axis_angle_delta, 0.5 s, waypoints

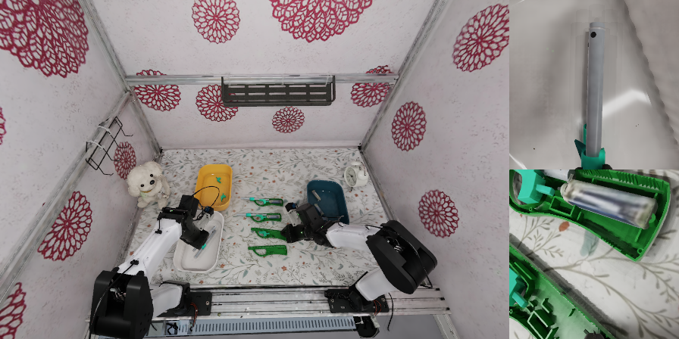R 248 -70 15, 29 58 -76, 38 -80 -47, 0. L 202 257 63, 12 -12 -99, -50 -86 5, 11. Camera -121 56 880, 64 -1 -77, -2 -100 0

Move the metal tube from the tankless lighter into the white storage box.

right position: 0.0 0.0 -0.2; rotation: -0.89 -0.22 -0.40 0.1
left position: 1.4 0.6 -1.8; rotation: 0.38 -0.51 0.77 4.3; gripper: 2.3
